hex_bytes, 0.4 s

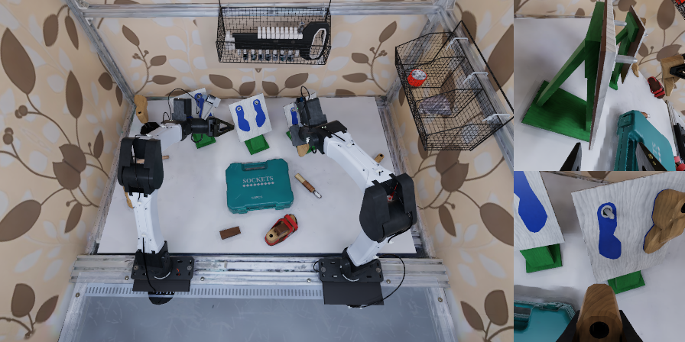R 133 762 552, -11 78 62, 97 -4 22, 29. L -123 814 620, 93 31 19, 35 -66 -66, 46. Camera 947, -2 88 47, 100 2 0

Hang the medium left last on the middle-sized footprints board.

97D5BD8E48F7A20790FFF80080080080080080083E
